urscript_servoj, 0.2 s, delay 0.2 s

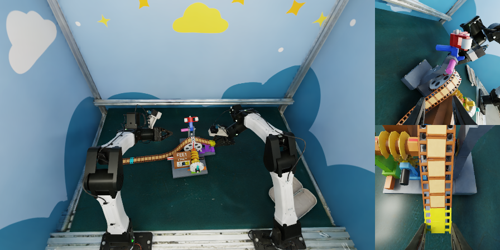R joints 17 133 111 -61 -41 -84, 435 -94 81, -8 65 -75, 99 14 2, 34. L joints -1 110 73 -10 61 -2, 441 148 155, 29 -89 -36, -55 -46 70, 36. Camera -112 78 906, 63 -3 -78, -2 -100 2
servoj([0.2964, 2.3294, 1.9292, -1.0666, -0.7177, -1.4638]) # right
rq_move(158) # right
servoj([-0.0126, 1.9281, 1.2688, -0.1725, 1.0584, -0.0378]) # left
rq_move(154) # left

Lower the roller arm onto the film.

rq_move(255) # right
servoj([-0.0339, 1.9732, 1.2484, 0.0999, 1.1194, -0.4397]) # left
rq_move(158) # left
